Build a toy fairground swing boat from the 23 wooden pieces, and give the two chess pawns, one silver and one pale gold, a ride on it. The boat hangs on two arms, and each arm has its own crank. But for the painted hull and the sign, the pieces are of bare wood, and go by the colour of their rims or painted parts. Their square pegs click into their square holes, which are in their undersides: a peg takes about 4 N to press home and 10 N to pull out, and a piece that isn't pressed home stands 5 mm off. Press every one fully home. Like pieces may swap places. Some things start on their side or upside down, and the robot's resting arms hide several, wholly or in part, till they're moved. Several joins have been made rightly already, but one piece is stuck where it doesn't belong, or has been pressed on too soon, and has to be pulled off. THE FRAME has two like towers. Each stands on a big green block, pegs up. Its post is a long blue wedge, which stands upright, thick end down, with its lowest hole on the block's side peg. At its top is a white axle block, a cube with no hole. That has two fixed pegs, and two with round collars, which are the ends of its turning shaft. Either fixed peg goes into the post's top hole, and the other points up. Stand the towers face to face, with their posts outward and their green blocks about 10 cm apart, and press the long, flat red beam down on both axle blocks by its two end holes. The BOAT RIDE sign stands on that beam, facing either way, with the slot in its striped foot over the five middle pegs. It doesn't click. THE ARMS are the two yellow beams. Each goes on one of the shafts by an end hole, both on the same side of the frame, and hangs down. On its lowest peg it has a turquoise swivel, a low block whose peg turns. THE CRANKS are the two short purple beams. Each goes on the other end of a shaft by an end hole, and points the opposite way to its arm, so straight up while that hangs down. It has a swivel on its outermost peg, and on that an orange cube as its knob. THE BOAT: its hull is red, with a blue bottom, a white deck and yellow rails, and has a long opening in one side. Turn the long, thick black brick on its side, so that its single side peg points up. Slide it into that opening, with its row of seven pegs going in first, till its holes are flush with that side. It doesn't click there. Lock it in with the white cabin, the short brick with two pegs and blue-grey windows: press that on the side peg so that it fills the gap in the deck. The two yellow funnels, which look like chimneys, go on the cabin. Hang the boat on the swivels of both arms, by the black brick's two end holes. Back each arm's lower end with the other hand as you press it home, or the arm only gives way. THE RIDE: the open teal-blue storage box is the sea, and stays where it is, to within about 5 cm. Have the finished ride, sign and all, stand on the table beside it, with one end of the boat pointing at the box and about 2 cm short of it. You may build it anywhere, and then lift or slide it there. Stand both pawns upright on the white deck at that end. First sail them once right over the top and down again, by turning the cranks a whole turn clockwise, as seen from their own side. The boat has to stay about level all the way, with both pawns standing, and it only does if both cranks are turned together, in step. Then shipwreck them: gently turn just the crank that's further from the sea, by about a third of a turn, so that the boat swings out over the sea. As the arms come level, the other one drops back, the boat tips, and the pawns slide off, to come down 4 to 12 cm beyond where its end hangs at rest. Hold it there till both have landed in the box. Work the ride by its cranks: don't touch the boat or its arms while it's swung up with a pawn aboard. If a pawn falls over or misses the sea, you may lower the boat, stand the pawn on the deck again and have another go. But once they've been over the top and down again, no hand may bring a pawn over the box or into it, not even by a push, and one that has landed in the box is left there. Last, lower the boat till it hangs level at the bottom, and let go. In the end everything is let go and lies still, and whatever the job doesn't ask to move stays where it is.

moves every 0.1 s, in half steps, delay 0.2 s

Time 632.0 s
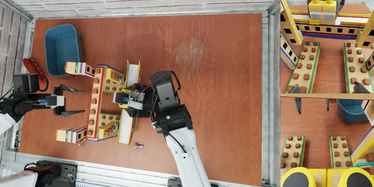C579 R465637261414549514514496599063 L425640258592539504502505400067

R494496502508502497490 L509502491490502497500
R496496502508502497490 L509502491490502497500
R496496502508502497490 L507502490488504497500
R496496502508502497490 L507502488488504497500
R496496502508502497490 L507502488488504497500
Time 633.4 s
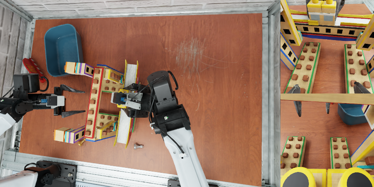C579 R464637261414548515514495599063 L425640258592539503502504400067

R498496500508500497490 L507500492492502497500
R498496502508500497490 L505500492490502497500
R498496502508500497490 L505500492490502497500
R498496500508500497490 L505500492490502497500
R498496502508500497490 L506500494492502497500
R498496502508500497490 L506500494492502497500
R498496502508500497490 L506500494492502497500
R498496502508500497490 L506500494492502497500
R498496502508500497490 L506500494492502497500
R498496502508500499490 L506500494492502497500
R500496502508500499490 L506500494492502497500
R500496500506500500490 L506496496494502496500
R502496498 L504494498
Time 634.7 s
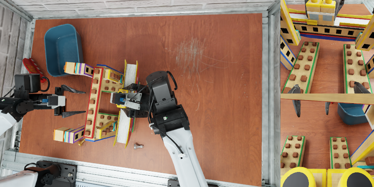C579 R463637261414549515514495599063 L426641257592539502501502400067

R502496498 L504494498
R502496498 L502494498
R502496498 L502494498
R502496498 L502494498
R502496498 L502494498
R502496498 L502494500
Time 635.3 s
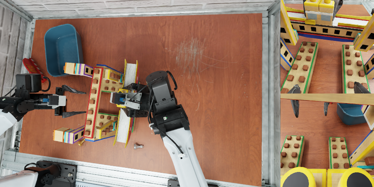C579 R463637262414549516514494599063 L426641257592539501501500400067

R502496496 L502494500
R502498494 L502496500
R501498490
R501500488
R501500486
R501500488
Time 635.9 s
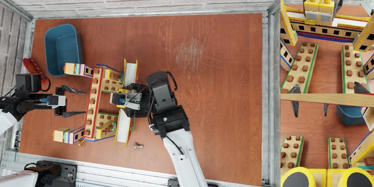C579 R463636262414549517515492599063 L426640257592539501501500400067

R503500490
R507500490498502500490
R513500491498506500490
R517502491498508500490
R522504493496512500490
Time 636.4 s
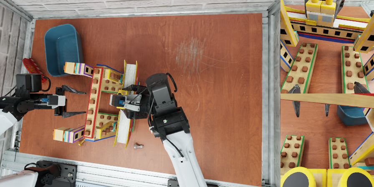C579 R463636261414548517514491599063 L426640257592538500501500400067

R526508494494514498490
R526510496490514499490
R526512500490514499490
R524514502490512499490
R524514504490512497490
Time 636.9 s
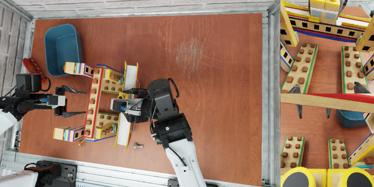C579 R464635259414547520516487598063 L426640257593538500501500400067

R522514505490512497490
R522514505490510497490
R522514505490510497490
R522514505488510497490
R522514503488510497490
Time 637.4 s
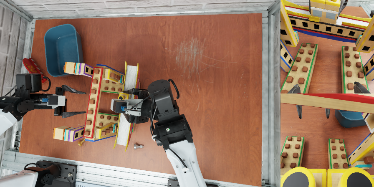C579 R464634259414546521517487598063 L426640257593538500501500400067

R522514503488510497490
R522514503488510497490
R520516503488510497490
R520514503488510497490
R518514501490508497490
R516514499490508497490
R516514499490508497490
R516514499490508497490
R516514499490506497490
R516514499490506499490
R514514497492506499490
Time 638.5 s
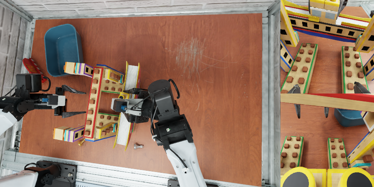C579 R465635259414547522518488598063 L426640257593538500501500400067

R512512497492504497490
R512512497494504496490
R510510499494504498490
R510510499494504498490
R510510499494504498490
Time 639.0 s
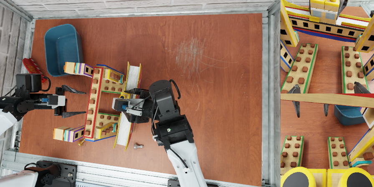C579 R465635259414547522519489598063 L426640257593538500501500400067

R510508499496504496490
R510510499496502496490
R508508501
R506506502498502498490
R504504504500502498490
R504504504
R504504506
R504504504
R504504504
R504504504
R504504504
R504504506
R504504504
R504502504
R502502504
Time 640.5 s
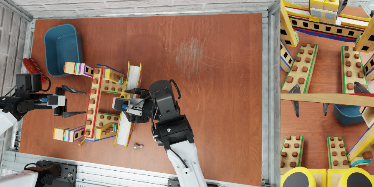C579 R466635259415547522520490597063 L426640257593538500501500400067

R502502504
R502502504
R502502504
R502502502
R502502502
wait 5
R500504502500502498490
hold
R498502500
hold
R496500498502498500490
R494500498
R494498498
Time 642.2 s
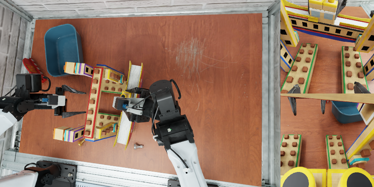C579 R466636260416548524521489597063 L426640257593538500501500400067

R494498498
R494498500
R494498500
R494496500
R492496501504498500490
R492496501
R492496501
R490496501
R490496499
R492496499
R492496499
R492496499
R492496499
R490496499
R492496499
R494496500
R496496500
R496496500
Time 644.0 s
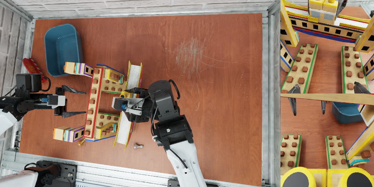C579 R466636260416548524521488597063 L426640257593538500501500400067

R496496500
R496496500
R496496502
R496496502
R496496502
R496496502
R496496502
R498498502
R498498502
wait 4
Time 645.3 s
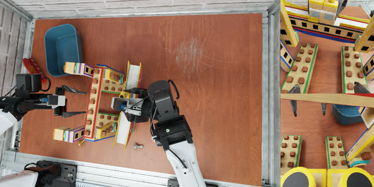C579 R465635260416548524521488597063 L426640257593538500501500400067

R502498502
R502498502500500502490
hold
R502498500
R500500500
hold
R498498500
hold
R496500498
R496500498500500502490
R496500500
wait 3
